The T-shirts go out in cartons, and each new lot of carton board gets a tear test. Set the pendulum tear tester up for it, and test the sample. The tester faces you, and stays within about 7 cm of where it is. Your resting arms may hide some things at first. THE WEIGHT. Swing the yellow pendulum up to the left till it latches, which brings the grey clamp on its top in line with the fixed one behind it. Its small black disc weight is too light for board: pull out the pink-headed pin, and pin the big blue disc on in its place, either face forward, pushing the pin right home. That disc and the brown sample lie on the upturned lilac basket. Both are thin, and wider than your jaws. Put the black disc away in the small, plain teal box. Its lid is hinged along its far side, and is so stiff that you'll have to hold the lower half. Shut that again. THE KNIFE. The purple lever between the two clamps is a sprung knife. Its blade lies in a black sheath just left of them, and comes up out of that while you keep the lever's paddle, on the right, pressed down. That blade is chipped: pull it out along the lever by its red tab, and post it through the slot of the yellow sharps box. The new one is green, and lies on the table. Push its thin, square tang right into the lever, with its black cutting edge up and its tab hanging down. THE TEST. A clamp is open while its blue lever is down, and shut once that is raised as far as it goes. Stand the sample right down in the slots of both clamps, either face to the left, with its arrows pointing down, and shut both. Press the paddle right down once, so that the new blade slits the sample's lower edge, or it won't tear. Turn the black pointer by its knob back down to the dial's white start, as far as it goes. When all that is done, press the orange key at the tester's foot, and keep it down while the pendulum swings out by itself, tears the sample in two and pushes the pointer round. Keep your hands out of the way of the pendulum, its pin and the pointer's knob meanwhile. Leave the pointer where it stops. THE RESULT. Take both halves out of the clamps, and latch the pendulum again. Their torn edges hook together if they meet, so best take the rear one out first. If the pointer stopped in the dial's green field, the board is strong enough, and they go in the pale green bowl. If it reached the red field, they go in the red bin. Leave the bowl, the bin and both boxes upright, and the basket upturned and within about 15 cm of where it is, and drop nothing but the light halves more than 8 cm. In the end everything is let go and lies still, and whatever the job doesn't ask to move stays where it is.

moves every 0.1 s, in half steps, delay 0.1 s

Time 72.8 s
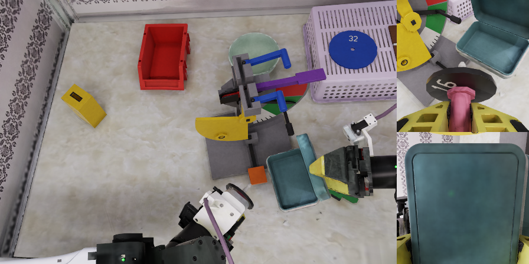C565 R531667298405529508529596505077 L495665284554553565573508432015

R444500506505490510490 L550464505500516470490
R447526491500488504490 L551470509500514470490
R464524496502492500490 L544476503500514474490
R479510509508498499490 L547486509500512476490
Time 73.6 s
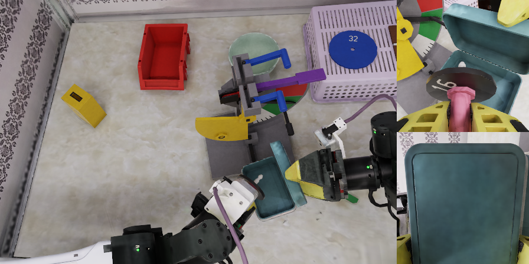C565 R521668296403524500524597503077 L501667289558550565573504432015

R495500514510502499490 L524486502499510484490
R497498510508502499490 L522492503499508486490
R496496506508500501490 L520496503499508488490
R498498502 L520496503497508488490
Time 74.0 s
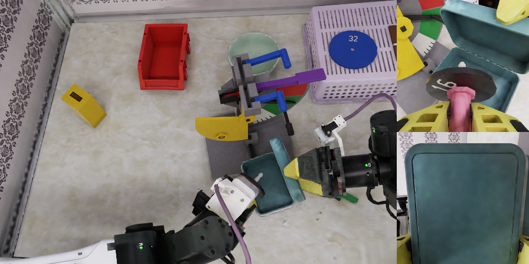C565 R520668297403524502525597505077 L500668290556551565574504433015

L518494503497508488490
L520488501499508486490
L522488497499510486490
L522486497499510486490
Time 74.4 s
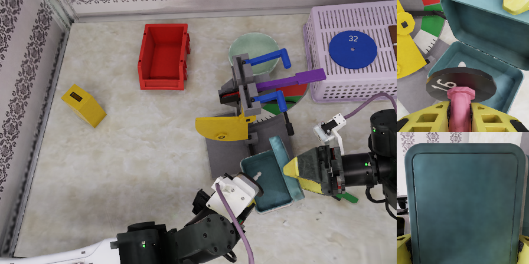C565 R520668298403524502524597507077 L500670291555552566575505434015

L524484496499510484490
L524484496499510484490
L524484496499510484490
L522482497499510486490
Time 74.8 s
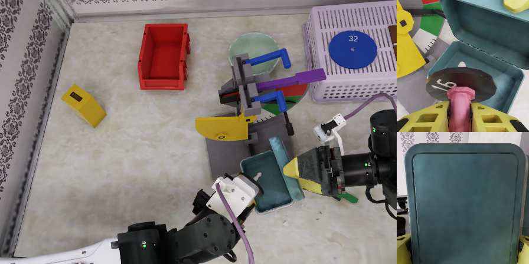C565 R520668298403524502524597507077 L500670291555552565574505433015

L520480497501508486490
L516482497501506488490
L510486499501502492490
L504490500
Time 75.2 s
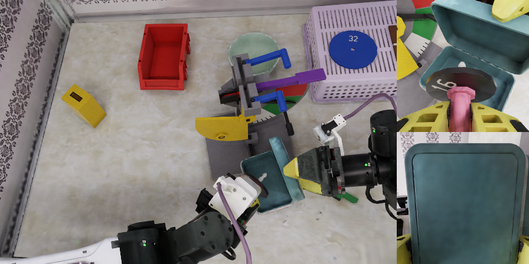C565 R520668297403524502524597507077 L502669290560550563572501430015

L502492500
L500494500
L498496500
L498496500
L500496500
L498496500
L498496502
L498496502
L498496502
L498496502
L498496502
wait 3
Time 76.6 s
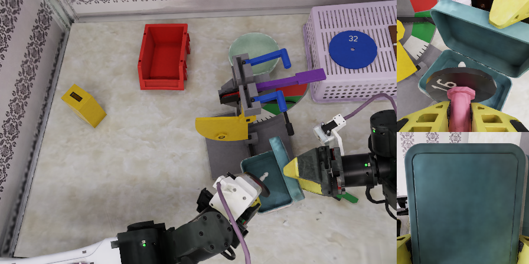C565 R520668297403524502524597507077 L503668290561549563572501430015

hold
hold
L494516494489502511490
L489534487477506524490
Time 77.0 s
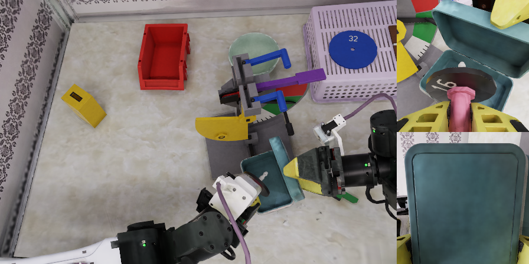C565 R520668297403524502524597507077 L503668290560549563572501431015

L487540483466508532490
L487550479459510541490
L487552479453510545490
L484552477451510547490
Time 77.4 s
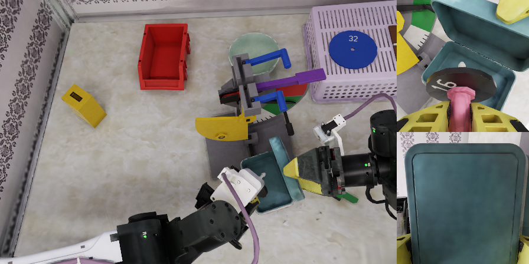C565 R520668297403524502524597507077 L502669291554562557572502430015

L482546477451510547490
L482542475451512547490
L482540475449510547490
L482538477449510547490
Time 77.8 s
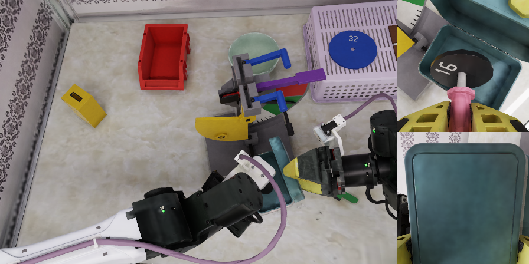C565 R520668297403524502524597507077 L502670291542580543571502429015

L493528490460508535490
L502520498473506524490
L508516503483504515490
L512514505487504511490
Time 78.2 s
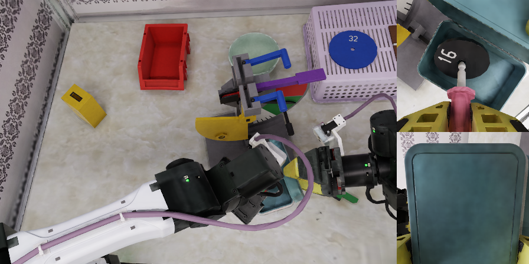C565 R520668297403524502524597507077 L504669293532589533571501430015

L506520500487504511490
L497526492487506511490
L499530490490506507490
L506530496494504502490
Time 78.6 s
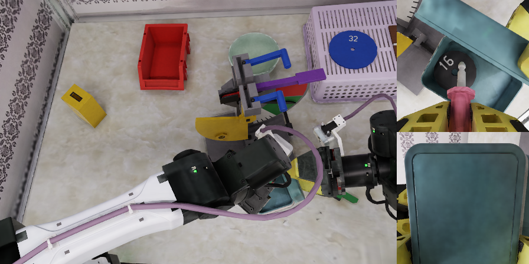C565 R520669297403524502524597506077 L506668296531589534572501430015

L506530496494504502490
L508534493496506500490
L503542492496506500490
L497546486494506504490
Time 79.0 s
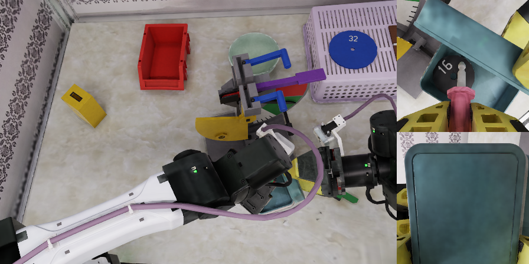C565 R520669297403524502524597506077 L507668296533588534572500430015

L491542483492506507490
L491536483492506505490
L489536483492506507490
L489534483492506507490
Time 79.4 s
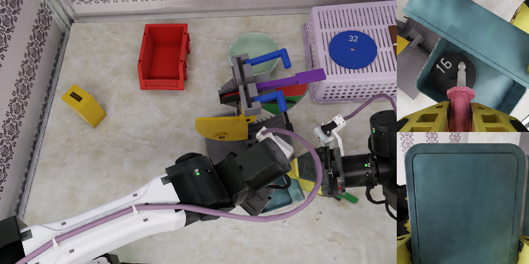C565 R520669297403524502524597506077 L507671296532588534572501430015

L491526485494506504490
L493526484494506504490
L493524484494506504490
L493522484494506504490
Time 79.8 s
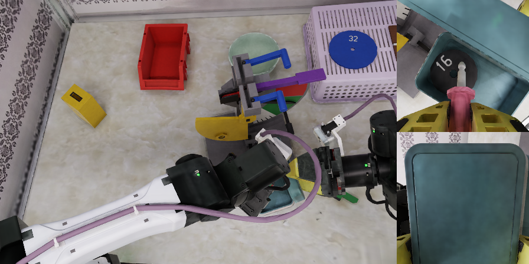C565 R520669297403524502524597506077 L506672296532589534572501430015

L493522484494506504490
L495520486494506502490
L499512488494506500490
L501504492
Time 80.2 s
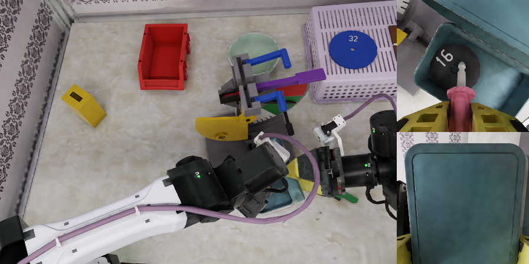C565 R520669297403524502524597506077 L505674295530590533571502430015

L504500494
hold
hold
hold
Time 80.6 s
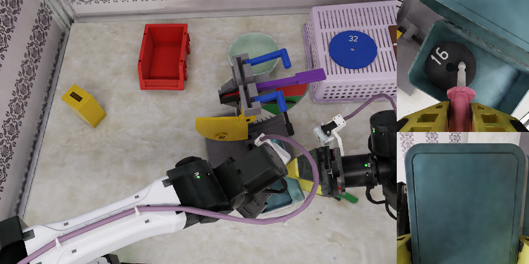C565 R520669297403524502524597506077 L505674294531590531570500428015

L481496491498496504490
L469490484499494508490
L465490482499494510490
L460488477497494510490
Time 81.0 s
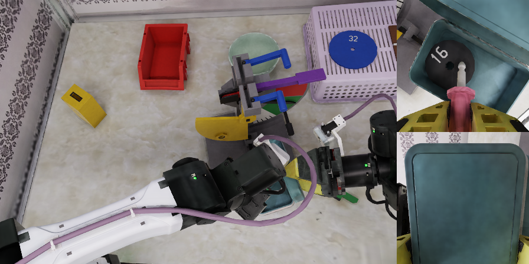C565 R520669297403524502524597506077 L504672293533589531569499428015

L456488477497494510490
L464478476498494506490
L472470478500498502490
L479480485
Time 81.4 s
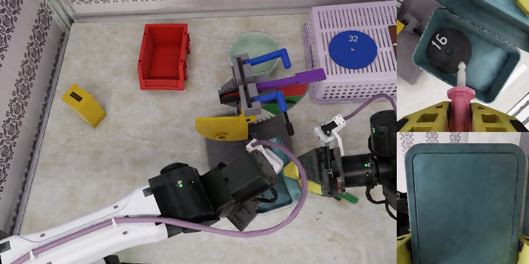C565 R520669297403524502524597506077 L501669289533589530568499427015

L484490495500494504490
L488496499500494506490
L490498501500494506490
L488498501500494506490
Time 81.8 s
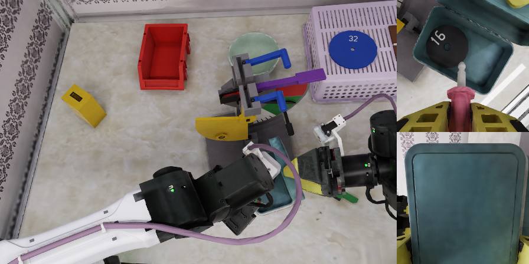C565 R520668297403524502524597507077 L501668288534589530568499426015

L488498503500492504490
L490496503500494504490
L494494504
L498494504
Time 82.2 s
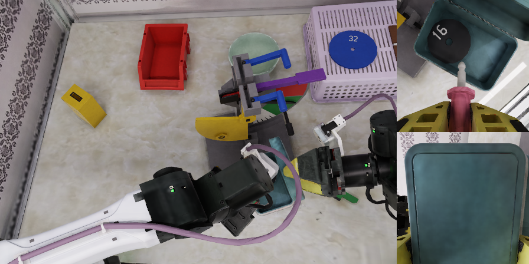C565 R520668297403524502524597507077 L499668287532590529569499428015

L502494506
L502498504
hold
hold
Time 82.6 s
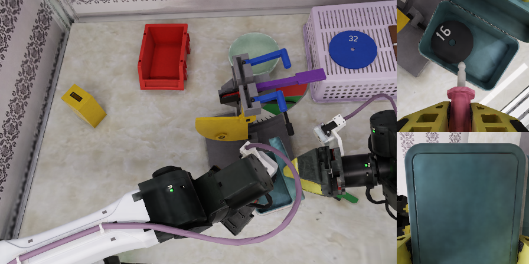C565 R520668297403524502524597507077 L499667288531590531570500428015

hold
L499486510513500489490
L495470518525498478490
L479458519536500468490
L465454516542500463490
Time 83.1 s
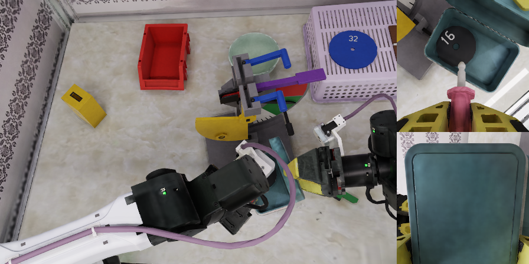C565 R520668297403524502524597507077 L498665289535586536571500429015

L449462521542504465490
L442470528540506467490
L436478536536510470490
L435482544536514472490
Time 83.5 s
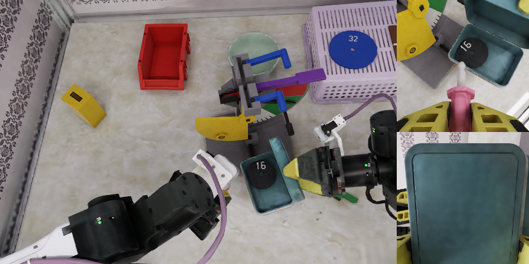C565 R520668297403524502524597507077 L485659292549569552572501430015

L460486533529518476490
L468490528527522478490
L470490528527522478490
L472494528525520478490
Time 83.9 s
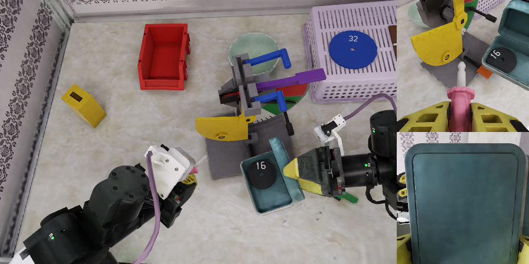C565 R520668297403524502524597507077 L473657298554559561574503432015

L474488530527518478490
L476484534527516480490
L467484544529510480490
L486486531525514484490
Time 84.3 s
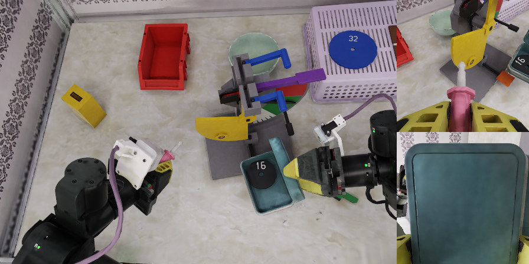C565 R520668297403524502524597507077 L462657305554549568578502437015

R495520482503492486490 L489498519513506491490
R492540466506482474490 L489510513504494496490
R485544461508478465490 L470504532512490495490
R486540467510478465490 L451496551522490493490
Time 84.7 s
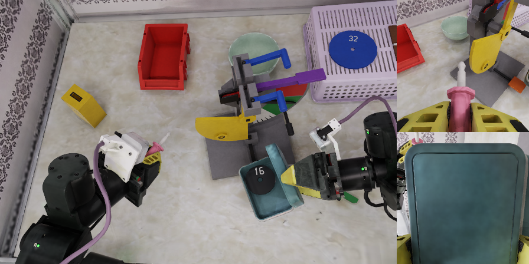C565 R519670294404529497528595511077 L458658309553545572580501440015

R488538473510480465490 L442484568533492490490
R488536473512480465490 L450492561528494492490
R484532475512478463490 L455502551522494495490
R487528479510482467490 L466504536516494495490
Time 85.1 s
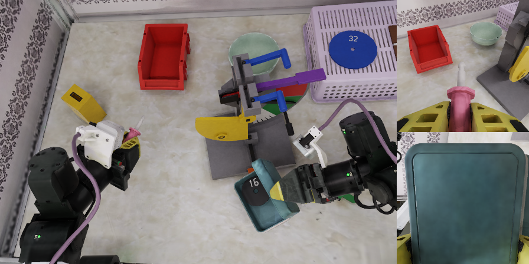C565 R515674290410542488539589523077 L445659318542540582589501454015

R484528477512478465490 L475518520506494498490
R482532471515476461490 L484530505496496496490
R476534468517470457490 L492526501
R474534468519470455490 L496524500
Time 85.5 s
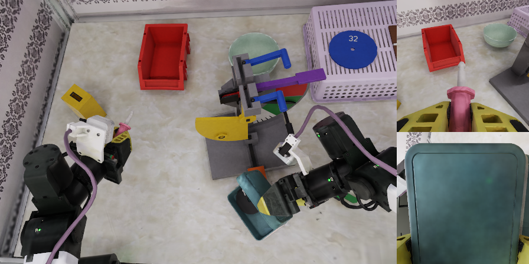C565 R510676285419555480546581536077 L440660321536539585592501460015

R474536476517474461490 L502522500
R475538480516478465490 L502520498
R476538494513486481490 L502520498
R474536506512492493490 L504520498
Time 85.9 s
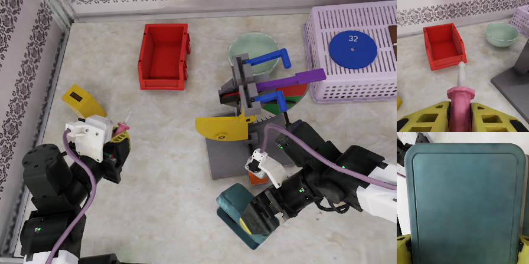C565 R502680280431567474549570552077 L440661321536540585592501461015

R489546519515500489490 L504514500
R502558526521506481490 L506502502
R523566519524508464490 L504492504
R541572511525510452490 L504490502
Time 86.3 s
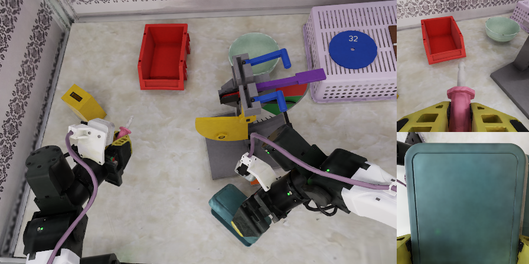C565 R499684282434571477550565558077 L440664321536542583592499461015

R543566515529510448490 L502492502
R545564519533512448490 L502496500
R544564523539512445490
R544562527541514445490
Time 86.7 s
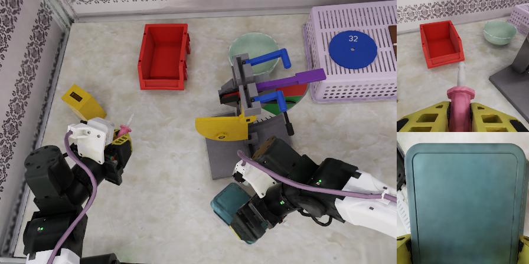C565 R500689283444582490559548566077 L440663321538540584591499459015

R544564531543516445490
R542566535545518445490
R542568533547520445490
R540566531547520445490
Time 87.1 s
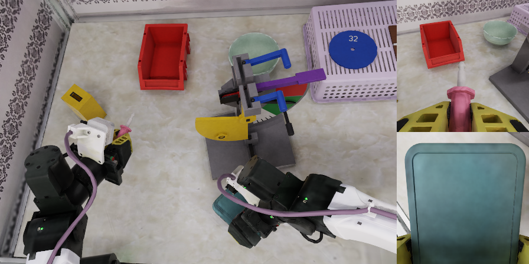C565 R501695285460591508565523572077 L440663321538540584591499459015

R546558525545518445490
R551550519541518445490
R549534519533516456490
R541522515520514469490
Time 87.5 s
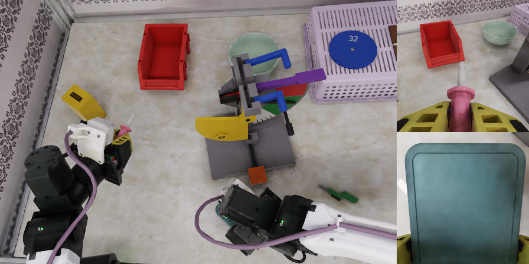C565 R502702284477594524568497574077 L440663321538540584591499459015

R535514512511510477490
R532516506505508480490
R528518502503506480490
R524518498501504482490
R522520493499502482490
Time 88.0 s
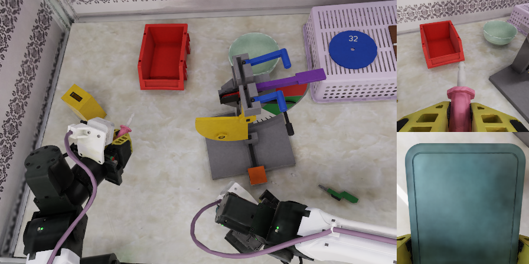C565 R502703284480594527568494573077 L440663321538540584591499459015

R522520493499502484490
R522520495499502484490
R524520496499504484490
R524520496499504482490
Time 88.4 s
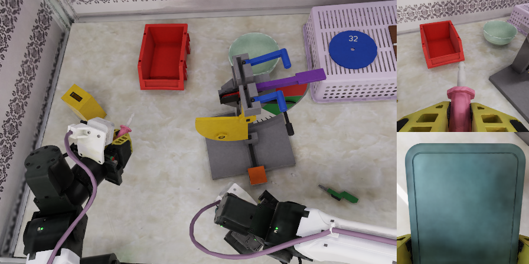C565 R502703284480594527567494574077 L440663321538540584591499459015

R524520496499504482490
R524520496499504482490
R526520496499504484490
R526518496501504486490
R526518496501504486490
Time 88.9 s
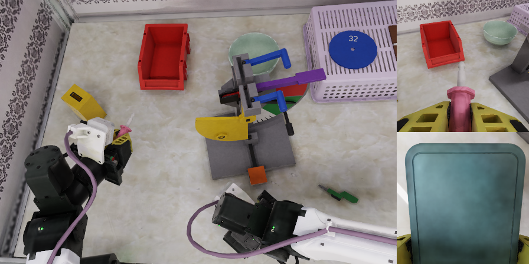C565 R501703284481595526567493574077 L440663321538540584591499459015

R526518496501504486490
R533498480485496489490
R540478463469490492490
R524464472474476496490
R503450492486462503490
R483446509499452508490
R469448518507448510490
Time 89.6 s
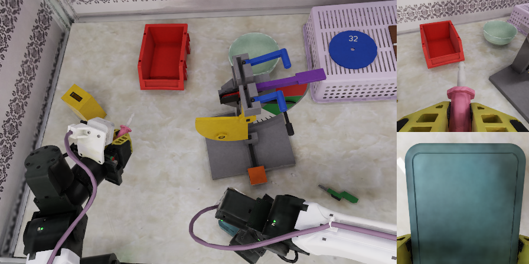C565 R503702280482598513558500582078 L440663321538540584591499459015

R465454516507444510490
R467464514507444508490
R473476512502444502490
R479486511500444500490
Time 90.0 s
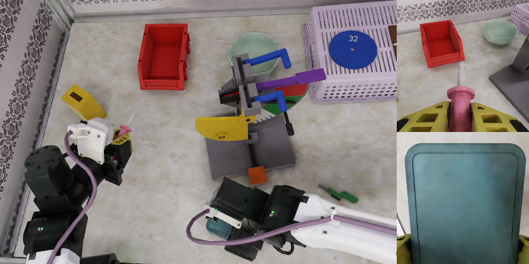C565 R497697281474596509534501594078 L440663321537540584591499460015

R479488511500444500490
R479486511500444500490
R477486514500444500490
R477486514500444502490
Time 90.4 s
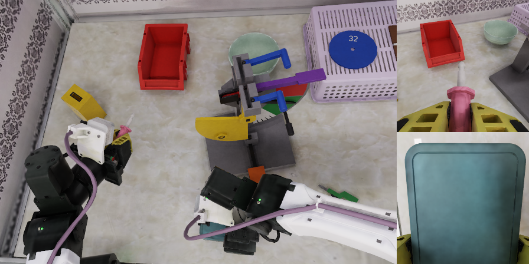C565 R492697282473596501508501600078 L440663321537540584592499460015

R481490515498444500490
R483490515498446500490
R483492515496444500490
R485494515496444500490
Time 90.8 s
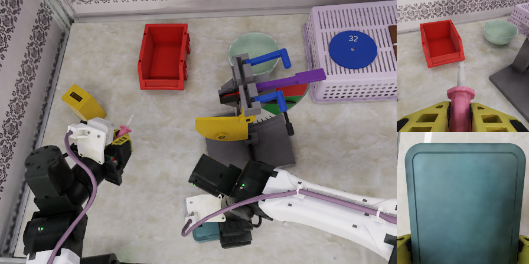C565 R487697285473596495482500598078 L440663321537540584592499460015

R487494517496444500490
R489496517494444498490
R491496515494444498490
R491496515494444498490
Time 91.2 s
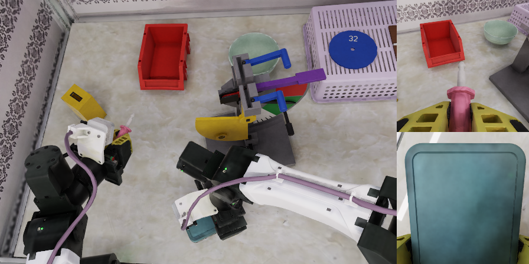C565 R482698288475596488456499590078 L440663321537540584592499460015

R487502519498458502490
R482504525502474506490
R489504521502486504490
R487506523505498508490
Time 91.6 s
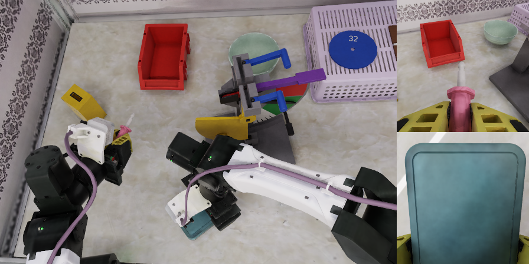C565 R477700291476596485440497580077 L440663321537540584592499460015

R484506527509506511490
R484508529509510511490
R497514518506510506490
R511514509502510500490
